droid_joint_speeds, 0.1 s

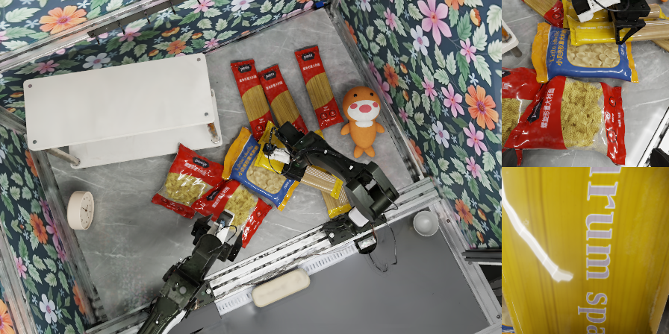R joints 19 94 55 -49 -10 -25, 250 -193 43, -5 17 -99, 69 -71 -15, 65. L joints -59 49 50 -44 -4 -4, 150 81 234, 43 -59 -68, -80 -59 0, 95. Camera 51 44 1524, 17 -7 -98, -41 -91 0

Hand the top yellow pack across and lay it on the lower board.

[-0.01, -0.11, 0.51, -0.64, 0.00, -0.01, 0.52, 0.00, 0.00, 0.00, 0.00, 0.00, 0.00, 0.00]
